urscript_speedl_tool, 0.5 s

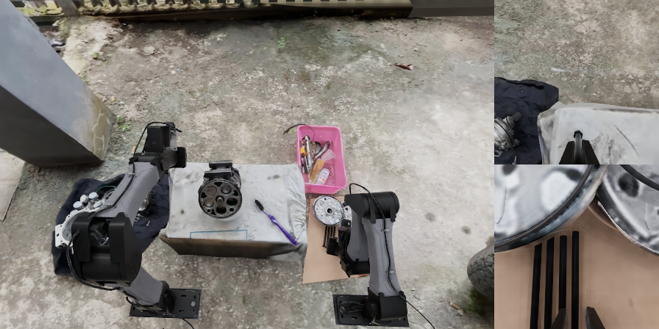R 354 1071 171, 9 89 44, 97 1 -23, 17. L -261 759 419, 0 83 55, 100 0 1, 7. Camera 1106, -2 89 45, 100 2 0

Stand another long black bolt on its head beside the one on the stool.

speedl(in_tool([0.000, 0.001, 0.000, 0.00, 0.00, 0.00]), a=5) # right
rq_move(211) # right
speedl(in_tool([-0.016, 0.001, 0.019, 0.00, 0.00, 0.00]), a=5) # left
rq_move(254) # left
